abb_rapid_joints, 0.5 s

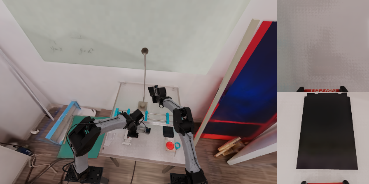R joints 16 147 114 -13 0 0, 622 -130 14, 66 19 -72, 28 -96 0, 43. L joints -44 110 71 -39 12 51, 258 14 42, 2 -29 -96, -99 11 -5, 43. Camera -64 -4 883, 65 3 -76, 7 -100 2
T_ROB_R: MoveAbsJ [16.1,147.4,113.6,-12.6,0.0,-0.5], vmax, fine, tool0;
T_ROB_R: g_MoveTo 43.2;
T_ROB_L: MoveAbsJ [-43.9,109.8,71.1,-38.7,11.7,51.0], vmax, fine, tool0;
T_ROB_L: g_MoveTo 43.4;

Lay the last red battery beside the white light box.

T_ROB_R: MoveAbsJ [16.2,145.0,115.1,-16.4,0.1,-0.4], vmax, fine, tool0;
T_ROB_R: g_MoveTo 37.9;
T_ROB_L: MoveAbsJ [-43.8,114.8,72.2,-38.9,12.2,51.1], vmax, fine, tool0;
T_ROB_L: g_MoveTo 58.9;
